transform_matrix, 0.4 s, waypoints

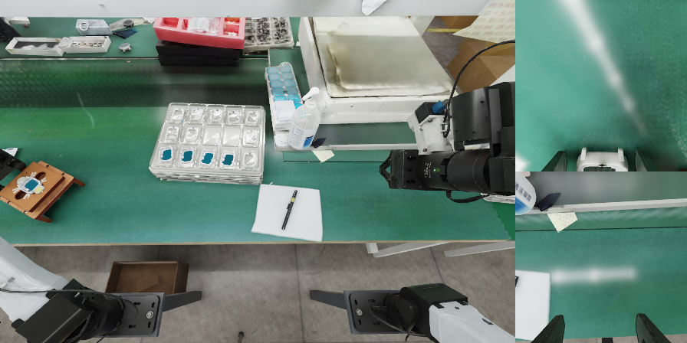R 260 -297 184, 48 -2 -88, -4 -100 0, 58. L 314 658 14, -6 -11 -99, 89 -46 0, 53. Camera 57 -4 565, 47 -1 -88, -1 -100 0
right matrix: 0.876 -0.037 0.481 0.260 -0.032 -0.999 -0.018 -0.297 0.481 0.000 -0.877 0.184; gripper: 0.058
left matrix: 0.458 0.887 -0.059 0.314 0.881 -0.461 -0.105 0.658 -0.121 -0.004 -0.993 0.014; gripper: 0.053

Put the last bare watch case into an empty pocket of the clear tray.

right matrix: 0.876 -0.037 0.481 0.260 -0.032 -0.999 -0.018 -0.297 0.482 0.000 -0.876 0.184
left matrix: 0.446 0.892 -0.066 0.313 0.886 -0.451 -0.106 0.654 -0.124 -0.011 -0.992 0.017; gripper: 0.051
